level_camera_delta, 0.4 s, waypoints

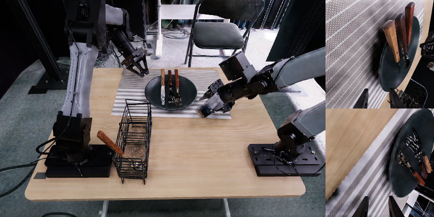R 159 515 501, -50 78 38, -55 -63 55, 31. L -76 503 658, 58 71 -40, 58 -71 -40, 33. Camera 562, 0 74 67, 100 -1 0

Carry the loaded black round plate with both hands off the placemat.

R487488503513486504501 L500499500500501499501
